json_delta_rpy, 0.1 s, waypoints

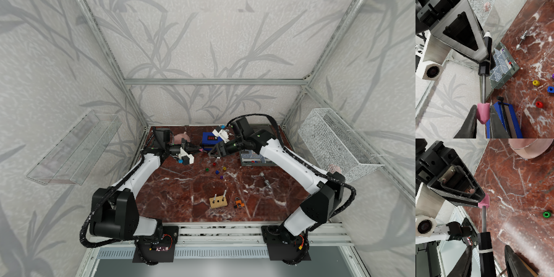R 297 36 263, 3 81 -59, 48 -53 -70, 34. L 329 101 253, 13 -97 -20, -49 11 -86, 13. Camera -45 55 798, 63 1 -77, 0 -100 -1

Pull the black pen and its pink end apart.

{"right": {"position": {"x": -2.0, "y": 0.0, "z": 0.0}, "rotation": {"roll": -0.1, "pitch": 0.5, "yaw": 0.4}, "grip": 0.00}, "left": {"position": {"x": 2.0, "y": 0.0, "z": -2.0}, "rotation": {"roll": 0.4, "pitch": -0.2, "yaw": 0.6}, "grip": 0.00}}
